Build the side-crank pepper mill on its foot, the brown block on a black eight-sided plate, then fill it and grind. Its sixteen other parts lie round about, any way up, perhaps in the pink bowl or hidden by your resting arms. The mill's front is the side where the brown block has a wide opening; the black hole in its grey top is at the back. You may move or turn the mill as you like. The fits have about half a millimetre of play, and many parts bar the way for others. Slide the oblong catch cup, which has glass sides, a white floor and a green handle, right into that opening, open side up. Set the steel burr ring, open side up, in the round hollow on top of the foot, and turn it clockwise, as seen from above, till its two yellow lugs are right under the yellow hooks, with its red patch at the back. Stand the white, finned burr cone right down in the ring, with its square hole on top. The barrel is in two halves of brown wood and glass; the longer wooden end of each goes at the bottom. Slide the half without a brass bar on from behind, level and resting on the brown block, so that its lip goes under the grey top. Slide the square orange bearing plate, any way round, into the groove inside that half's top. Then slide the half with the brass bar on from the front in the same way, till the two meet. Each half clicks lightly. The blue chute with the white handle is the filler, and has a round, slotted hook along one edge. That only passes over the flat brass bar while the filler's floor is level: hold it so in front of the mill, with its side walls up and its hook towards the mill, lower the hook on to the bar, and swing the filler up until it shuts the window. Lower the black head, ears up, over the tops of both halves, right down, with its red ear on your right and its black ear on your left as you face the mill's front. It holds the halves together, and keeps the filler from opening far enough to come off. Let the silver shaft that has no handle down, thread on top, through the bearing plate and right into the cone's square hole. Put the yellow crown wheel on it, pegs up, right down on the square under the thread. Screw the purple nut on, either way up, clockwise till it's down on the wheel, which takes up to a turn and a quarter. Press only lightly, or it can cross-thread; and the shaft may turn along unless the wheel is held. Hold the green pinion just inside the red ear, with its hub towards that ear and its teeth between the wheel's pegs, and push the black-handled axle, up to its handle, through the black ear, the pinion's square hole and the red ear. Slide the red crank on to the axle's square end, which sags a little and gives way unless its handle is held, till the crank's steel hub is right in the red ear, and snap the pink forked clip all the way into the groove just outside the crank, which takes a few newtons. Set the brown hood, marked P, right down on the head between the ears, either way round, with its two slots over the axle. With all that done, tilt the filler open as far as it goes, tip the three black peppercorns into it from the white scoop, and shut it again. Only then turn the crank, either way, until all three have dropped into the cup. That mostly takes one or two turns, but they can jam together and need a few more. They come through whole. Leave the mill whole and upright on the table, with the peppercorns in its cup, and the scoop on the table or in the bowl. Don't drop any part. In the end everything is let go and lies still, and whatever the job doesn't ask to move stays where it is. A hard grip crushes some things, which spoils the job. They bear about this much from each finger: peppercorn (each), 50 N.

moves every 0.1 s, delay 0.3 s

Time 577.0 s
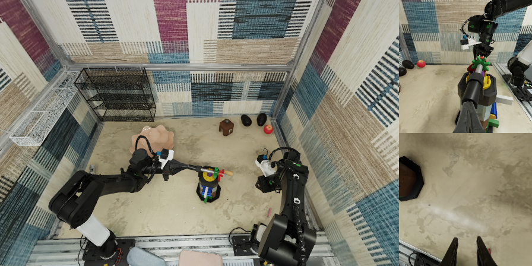C551 R563697337472593524595522524023 L485673353600499501501500400000

R529517466466532487500
R526514467469529487500
R519514472477521489500
R513515476483515491500
